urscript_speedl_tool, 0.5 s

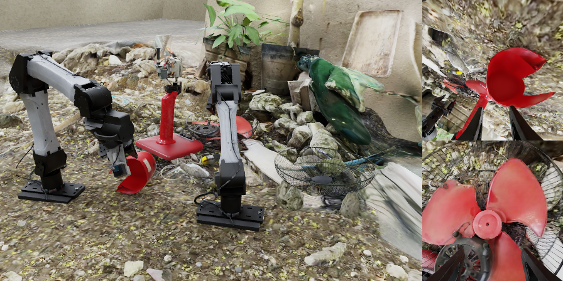R 50 491 1395, 12 89 45, 96 2 -28, 73. L -251 471 934, 30 81 50, -92 38 -5, 34. Camera 622, 0 41 91, 100 0 0

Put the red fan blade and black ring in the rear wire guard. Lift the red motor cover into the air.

speedl(in_tool([0.008, -0.014, 0.020, 0.00, 0.00, 0.01]), a=5) # right
rq_move(70) # right
speedl(in_tool([0.017, -0.003, 0.005, 0.01, 0.01, 0.19]), a=5) # left
rq_move(165) # left
